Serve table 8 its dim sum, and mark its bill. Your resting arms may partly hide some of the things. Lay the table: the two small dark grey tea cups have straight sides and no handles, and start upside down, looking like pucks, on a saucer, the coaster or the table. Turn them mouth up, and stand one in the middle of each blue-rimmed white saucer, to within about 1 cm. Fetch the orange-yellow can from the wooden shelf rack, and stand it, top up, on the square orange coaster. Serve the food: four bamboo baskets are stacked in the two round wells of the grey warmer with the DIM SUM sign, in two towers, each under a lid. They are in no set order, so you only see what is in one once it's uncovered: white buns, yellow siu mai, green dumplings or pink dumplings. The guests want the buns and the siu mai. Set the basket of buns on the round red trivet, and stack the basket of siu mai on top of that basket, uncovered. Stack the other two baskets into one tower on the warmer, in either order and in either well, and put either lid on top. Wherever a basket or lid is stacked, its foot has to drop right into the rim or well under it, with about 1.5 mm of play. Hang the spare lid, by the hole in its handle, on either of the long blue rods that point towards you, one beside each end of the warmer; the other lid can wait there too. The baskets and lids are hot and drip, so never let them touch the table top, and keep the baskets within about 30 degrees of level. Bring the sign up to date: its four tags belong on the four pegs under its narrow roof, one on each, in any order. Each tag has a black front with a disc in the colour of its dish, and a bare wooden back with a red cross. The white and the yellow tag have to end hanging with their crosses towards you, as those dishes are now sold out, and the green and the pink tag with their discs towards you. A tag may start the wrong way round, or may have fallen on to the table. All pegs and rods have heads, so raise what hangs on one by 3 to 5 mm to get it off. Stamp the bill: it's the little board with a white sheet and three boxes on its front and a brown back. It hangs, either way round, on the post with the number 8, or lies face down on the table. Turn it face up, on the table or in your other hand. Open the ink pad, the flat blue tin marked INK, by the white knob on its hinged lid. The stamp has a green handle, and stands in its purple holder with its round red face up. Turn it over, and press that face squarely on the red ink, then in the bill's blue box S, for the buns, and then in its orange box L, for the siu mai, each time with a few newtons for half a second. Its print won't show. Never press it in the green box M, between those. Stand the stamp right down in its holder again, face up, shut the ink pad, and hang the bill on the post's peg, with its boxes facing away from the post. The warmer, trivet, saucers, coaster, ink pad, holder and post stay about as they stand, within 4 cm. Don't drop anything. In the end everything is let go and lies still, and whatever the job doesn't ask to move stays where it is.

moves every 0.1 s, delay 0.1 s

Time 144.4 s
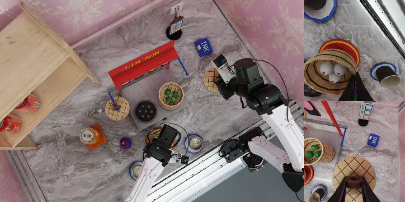C580 R562735311465583544579500562030 L508771242503600500474500403005

L501505499
L501505499
L502505498
L502505498
L502505499
L504516498499496499496
L507527497499493499496
L506530497499493499496
L506526499500495498496
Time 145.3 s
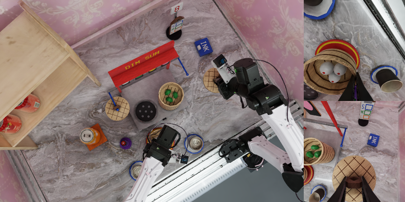C580 R562735311465583544579500562030 L508777241502600499479499402005

L506519502501497498496
L504519502501498498496
L504518502
L504518502
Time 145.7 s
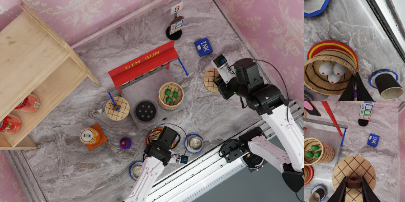C580 R562735311465583544579500562030 L508777240503600499481499402005

L504517502500499499514
L504516503500499499514
L504516502500499499511
L503509500
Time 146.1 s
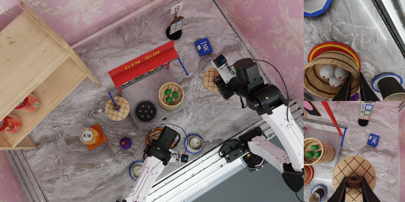C580 R562735311465583544579500562030 L508780242503600500481501402017

L502486500500499498500
L502466501501499498500
L499450500502489493500
L495439499504479488500
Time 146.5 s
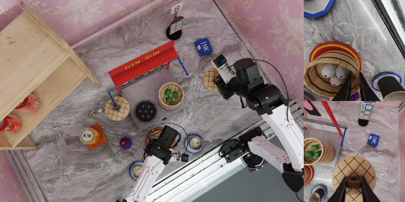C580 R562735311465583544579500562030 L509772242506600503485504401017

L501445516503470485500
L510456536500465485500
L522463554500464483500
L526468559499463483500
